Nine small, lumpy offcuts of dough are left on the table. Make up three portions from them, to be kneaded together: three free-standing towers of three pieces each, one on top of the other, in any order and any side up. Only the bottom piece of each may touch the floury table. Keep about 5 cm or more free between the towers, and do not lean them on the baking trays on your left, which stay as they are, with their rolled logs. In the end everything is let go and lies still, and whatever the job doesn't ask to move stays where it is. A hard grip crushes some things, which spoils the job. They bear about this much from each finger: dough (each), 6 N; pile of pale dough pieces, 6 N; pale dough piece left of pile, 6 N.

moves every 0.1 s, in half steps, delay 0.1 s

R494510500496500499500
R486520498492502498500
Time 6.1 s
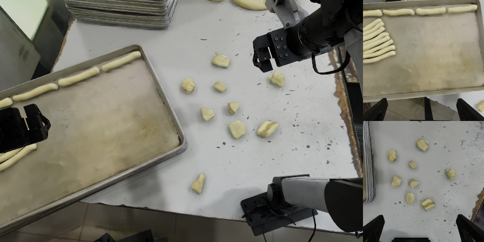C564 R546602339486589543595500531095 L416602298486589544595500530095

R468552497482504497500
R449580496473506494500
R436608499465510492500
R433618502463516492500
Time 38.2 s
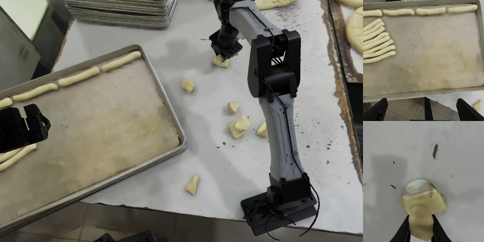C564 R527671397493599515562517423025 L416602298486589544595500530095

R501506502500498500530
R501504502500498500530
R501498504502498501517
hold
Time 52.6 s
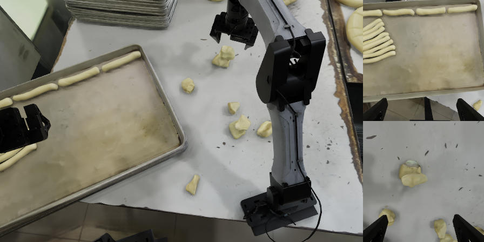C564 R533639380504599514593502463086 L416602298486589544595500530095

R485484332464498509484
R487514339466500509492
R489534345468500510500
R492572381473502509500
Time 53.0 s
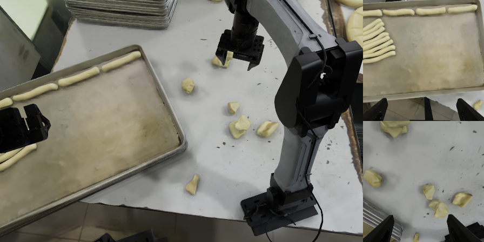C564 R533638353500600498594499466070 L416602298486589544595500530095

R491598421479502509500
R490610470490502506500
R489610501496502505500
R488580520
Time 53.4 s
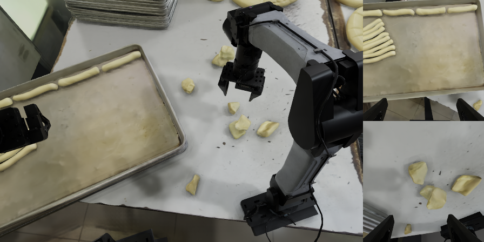C564 R533653341498599488594498466070 L416602298486589544595500530095

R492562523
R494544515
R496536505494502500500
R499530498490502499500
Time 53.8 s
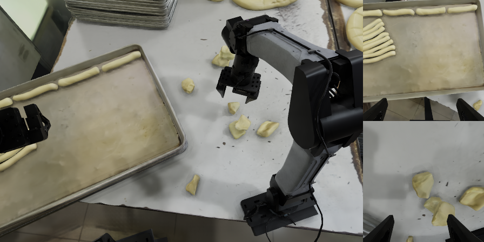C564 R532657344496600495594502466070 L416602298486589544595500530095

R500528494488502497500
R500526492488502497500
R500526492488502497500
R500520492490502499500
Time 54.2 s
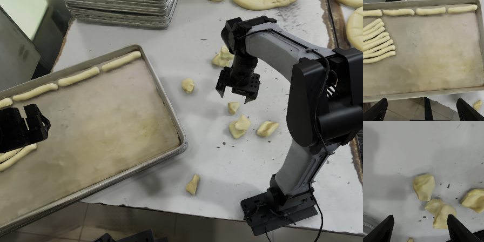C564 R532659344497600492594500466070 L416602298486589544595500530095

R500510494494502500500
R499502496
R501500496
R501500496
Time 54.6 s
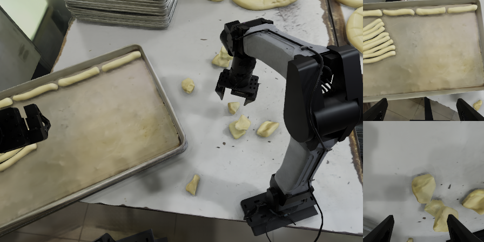C564 R532660344497599490594500465070 L416602298486589544595500530095

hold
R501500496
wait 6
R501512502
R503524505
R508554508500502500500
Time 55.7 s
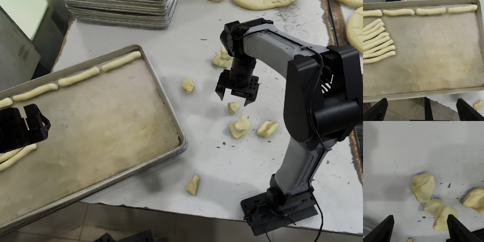C564 R532661343497599489594499465070 L416602298486589544595500530095

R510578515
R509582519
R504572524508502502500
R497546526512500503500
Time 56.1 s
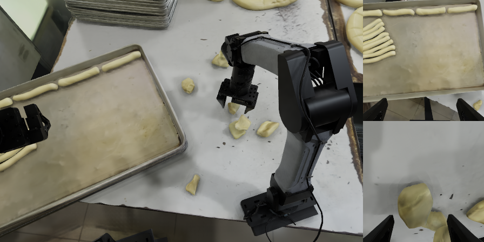C564 R534673342498599484593496463070 L416602298486589544595500530095

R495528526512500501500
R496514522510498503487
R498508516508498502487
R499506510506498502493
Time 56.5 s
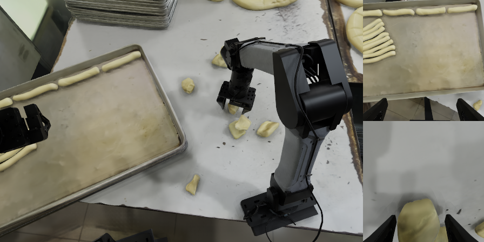C564 R533676344497599488593498463058 L416602298486589544595500530095

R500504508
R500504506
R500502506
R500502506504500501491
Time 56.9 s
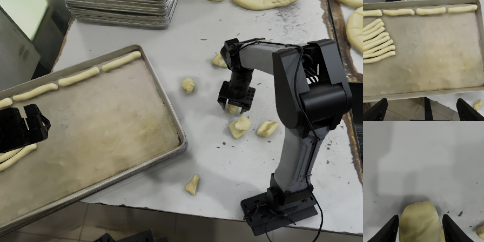C564 R533677345497599489593499463058 L416602298486589544595500530095

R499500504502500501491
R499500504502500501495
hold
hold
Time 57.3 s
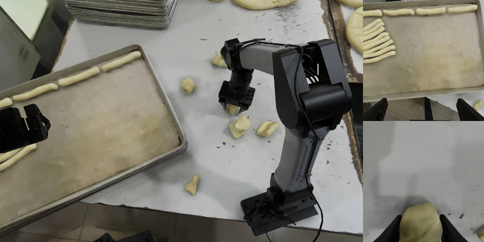C564 R533677345496599490593500463049 L416602298486589544595500530095

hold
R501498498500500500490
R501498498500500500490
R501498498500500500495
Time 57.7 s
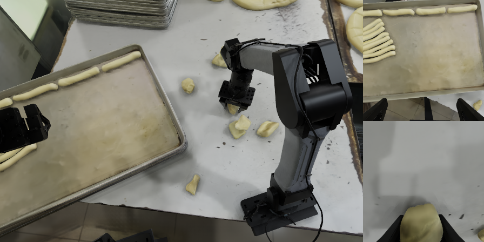C564 R533677345496599490593500463041 L416602298486589544595500530095

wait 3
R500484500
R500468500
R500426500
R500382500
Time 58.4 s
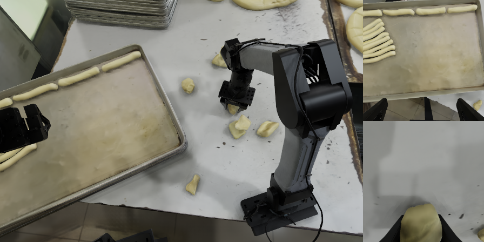C564 R534676344497599488593498463040 L416602298486589544595500530095

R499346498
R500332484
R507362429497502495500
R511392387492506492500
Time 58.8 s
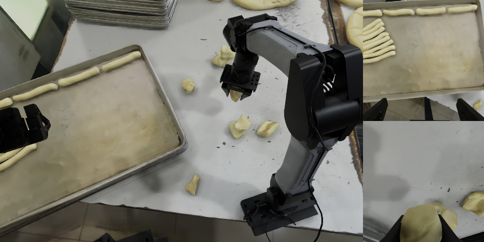C564 R533653346495600494593502463040 L416602298486589544595500530095

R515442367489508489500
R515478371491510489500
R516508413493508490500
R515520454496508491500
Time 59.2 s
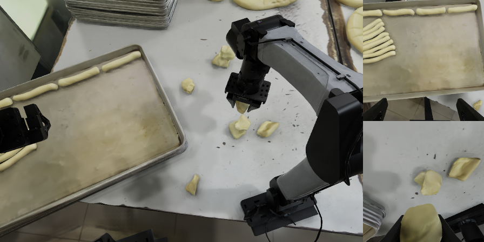C564 R535647326498599489592498461040 L416602298486589544595500530095

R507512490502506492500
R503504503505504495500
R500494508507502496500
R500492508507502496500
